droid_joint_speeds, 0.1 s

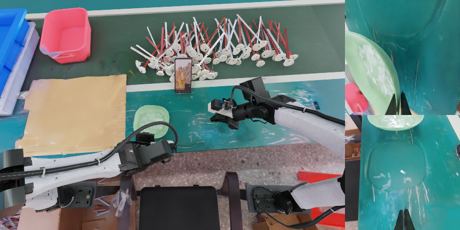R joints 23 99 58 -25 -39 -54, 293 -158 86, 3 71 -71, 100 -7 -2, 0. L joints -69 103 59 -30 -34 31, 222 102 55, 62 -1 -79, -79 6 -62, 4. Camera 48 0 730, 37 1 -93, 2 -100 0

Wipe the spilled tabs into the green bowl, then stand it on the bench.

[0.01, -0.03, -0.03, 0.04, 0.02, 0.00, 1.00, -0.43, 0.19, 0.29, -0.32, -0.08, -0.40, 1.00]
